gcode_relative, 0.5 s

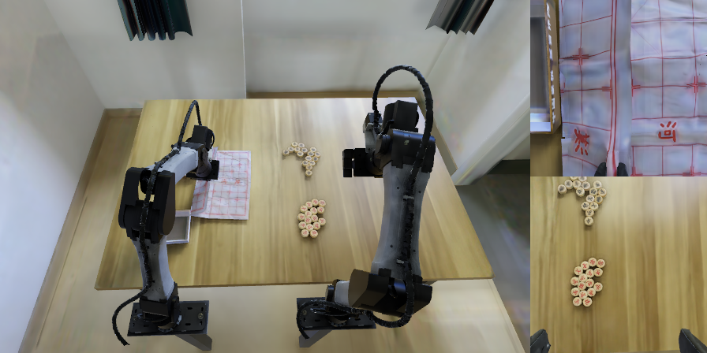R 281 -284 321, 48 -3 -88, -3 -100 2, 93. L 445 153 55, 34 -2 -94, -10 -100 -1, 8. Camera -157 -13 932, 56 -3 -83, -3 -100 2

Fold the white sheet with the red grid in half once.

T2 G91 G1 X0.0 Y0.0 Z0.8 A0.0 B-0.4 C0.2 S0.0
